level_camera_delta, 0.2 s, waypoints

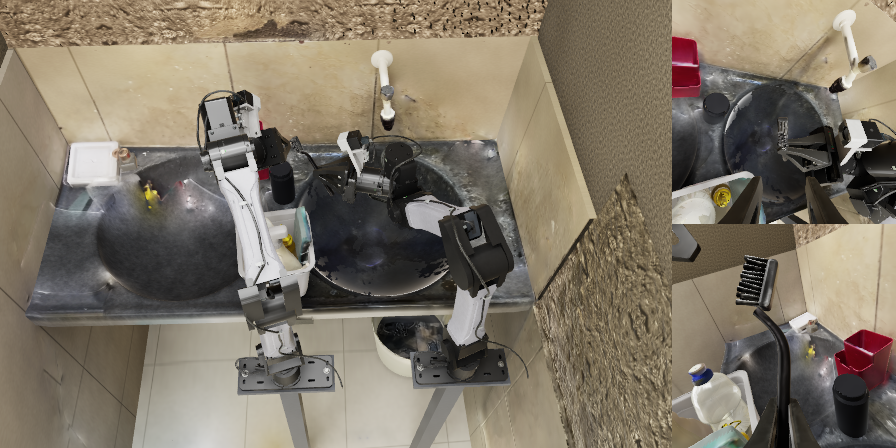R -38 1045 804, -97 4 23, 23 26 94, 8. L -115 920 769, 42 63 65, 86 -50 -7, 33. Camera 1290, 0 84 54, 100 0 0

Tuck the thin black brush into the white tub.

R500500500500500499493 L499499501501500501501
